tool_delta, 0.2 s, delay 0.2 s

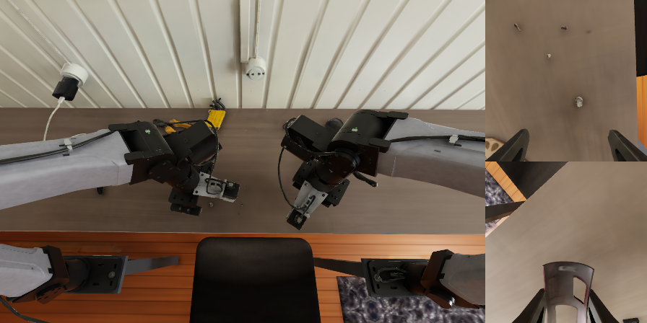R 168 486 134, 4 100 -2, -81 4 58, 40. L -106 502 133, 18 98 -5, -21 -1 -98, 80. Camera 551, 0 91 41, 100 0 0

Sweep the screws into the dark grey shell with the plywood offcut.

R559497492493499480460 L478464480506503483499
